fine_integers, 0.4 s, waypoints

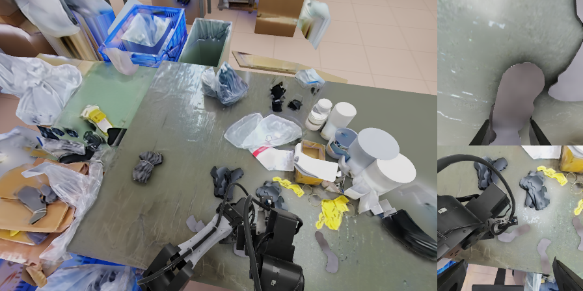R 278 -204 310, 49 0 -87, 2 -100 1, 92. L 321 -112 19, -2 2 -100, -99 -14 1, 39. Camera 144 -96 963, 54 4 -84, 7 -100 0
27818,-20412,31023,30391,297,7921,9180,32127,-11247,1909,-23725,20513,417,3860

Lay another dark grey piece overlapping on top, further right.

27833,-20414,31048,30384,293,7941,9180,32363,-11456,2328,-23701,20600,232,2711
